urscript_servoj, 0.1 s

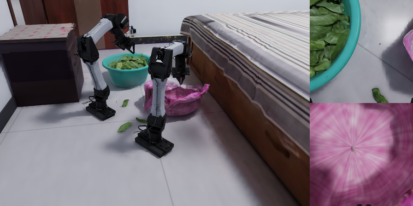R joints 17 96 91 -71 0 -18, 341 -121 200, 23 8 -97, 57 -82 7, 5. L joints 12 76 98 -83 6 12, 280 270 328, 50 0 -86, -3 -100 -2, 95. Camera -697 -878 797, 63 59 -50, 68 -73 0
servoj([0.3041, 1.6720, 1.5918, -1.2383, -0.0065, -0.3162]) # right
rq_move(241) # right
servoj([0.2093, 1.3303, 1.7171, -1.4408, 0.1045, 0.2107]) # left
rq_move(0) # left

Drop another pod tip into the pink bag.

servoj([0.3616, 1.7613, 1.5249, -1.0397, 0.0379, -0.2608]) # right
rq_move(245) # right
